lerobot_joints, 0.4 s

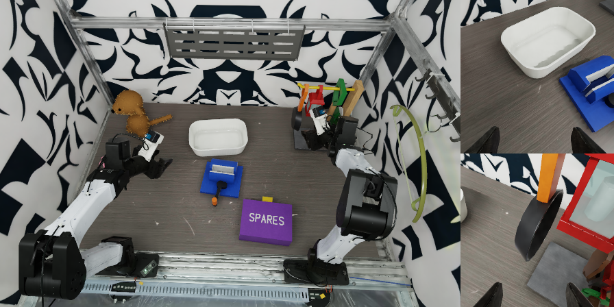R joints -11 95 59 1 -30 -25, 464 -312 171, 80 34 -50, 44 -89 10, 53. L joints -3 64 39 -13 26 19, 322 214 176, 68 -47 -56, -57 -82 0, 63. Camera -169 -36 925, 56 2 -82, 4 -100 0
{"right_j1.pos": -11.3, "right_j2.pos": 94.7, "right_j3.pos": 58.7, "right_j4.pos": 1.4, "right_j5.pos": -29.6, "right_j6.pos": -24.8, "right_grip.pos": 59, "left_j1.pos": -2.6, "left_j2.pos": 64.3, "left_j3.pos": 38.6, "left_j4.pos": -13.4, "left_j5.pos": 26.2, "left_j6.pos": 19.4, "left_grip.pos": 69}

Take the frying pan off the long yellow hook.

{"right_j1.pos": -18.7, "right_j2.pos": 112.2, "right_j3.pos": 75.4, "right_j4.pos": -14.9, "right_j5.pos": -59.7, "right_j6.pos": -58.2, "right_grip.pos": 28, "left_j1.pos": -13.7, "left_j2.pos": 69.3, "left_j3.pos": 62.0, "left_j4.pos": -44.1, "left_j5.pos": 32.4, "left_j6.pos": 32.8, "left_grip.pos": 55}
